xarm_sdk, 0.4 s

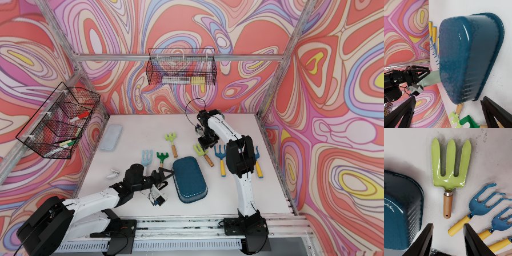R 379 -149 104, -8 0 -100, 52 -85 -4, 44. L 199 58 111, 34 -84 -43, -15 41 -90, 96. Camera -126 -54 899, 64 -1 -77, -1 -100 0
right.set_servo_cartesian([379.2, -148.7, 103.5, -177.8, 4.0, 31.6])
right.set_gripper_position(391)
left.set_servo_cartesian([198.6, 58.2, 111.0, -115.7, 0.8, -158.5])
left.set_gripper_position(848)

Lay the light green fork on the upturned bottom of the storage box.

right.set_servo_cartesian([375.7, -148.7, 100.8, -180.2, 9.6, 29.4])
right.set_gripper_position(384)
left.set_servo_cartesian([196.0, 58.8, 111.3, -116.7, -0.3, -159.5])
left.set_gripper_position(850)
